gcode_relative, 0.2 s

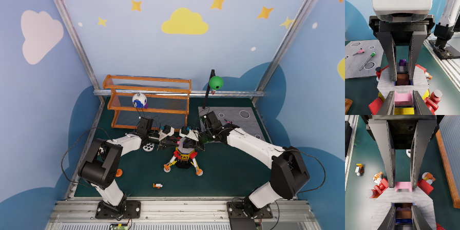R 269 -12 163, 8 71 -70, 99 -10 1, 21. L 273 36 167, -9 -97 -22, -100 10 -1, 27. Camera -138 74 882, 64 -2 -77, 0 -100 2

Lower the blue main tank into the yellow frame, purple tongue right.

T1 G91 G1 X-0.5 Y0.2 Z-2.8 A-0.3 B0.3 C0.0 S7.6
T2 G91 G1 X-0.6 Y-0.8 Z3.4 A-0.7 B-0.5 C-0.6 S42.2
